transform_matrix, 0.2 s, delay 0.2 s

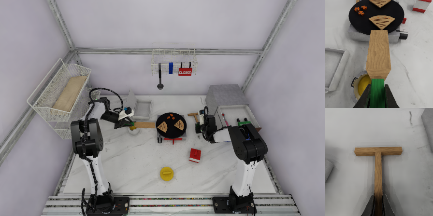R 475 -205 17, 77 12 -62, 16 -99 0, 11. L 407 233 115, 7 -78 -63, -100 -9 0, 18. Camera -126 54 890, 65 -1 -76, 0 -100 1
right matrix: 0.615 0.158 0.772 0.475 0.097 -0.987 0.125 -0.205 0.782 -0.002 -0.623 0.017; gripper: 0.011
left matrix: 0.059 -0.996 0.070 0.407 -0.625 -0.092 -0.775 0.233 0.778 0.002 -0.628 0.115; gripper: 0.018

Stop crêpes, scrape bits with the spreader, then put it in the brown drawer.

right matrix: 0.602 0.320 0.732 0.484 0.245 -0.946 0.212 -0.195 0.760 0.051 -0.647 0.099; gripper: 0.000
left matrix: 0.047 -0.997 0.066 0.407 -0.626 -0.081 -0.776 0.231 0.778 -0.004 -0.628 0.120; gripper: 0.000
